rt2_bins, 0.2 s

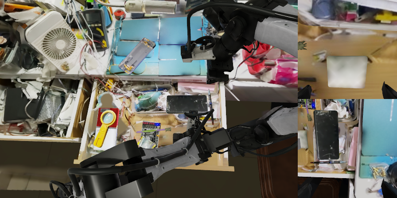R 242 -200 130, 8 24 -97, 94 -34 -1, 91. L 59 -84 -56, 23 -10 -97, -35 -94 1, 92. Camera -3 3 702, 35 2 -94, -30 -95 -13

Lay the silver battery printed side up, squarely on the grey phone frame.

0 128 128 128 128 128 128 0 128 128 128 128 128 128 0
